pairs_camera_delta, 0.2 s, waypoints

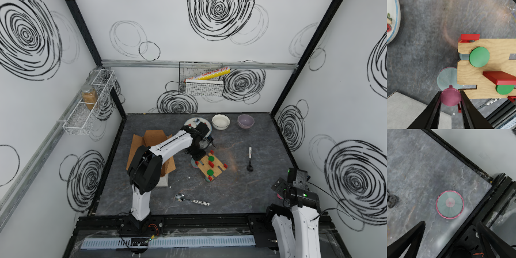R 446 305 762, 37 30 88, 65 59 -48, 90. L 21 153 884, 14 54 83, 62 61 -50, 34. Camera 884, 2 -64 -77

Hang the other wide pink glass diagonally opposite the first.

R: position x=+0 y=+0 z=+0 rotation rx=+0.5 ry=-0.4 rz=-0.1 grip=+1 | L: position x=+28 y=+25 z=-19 rotation rx=+0.1 ry=+1.7 rz=+2.7 grip=-11
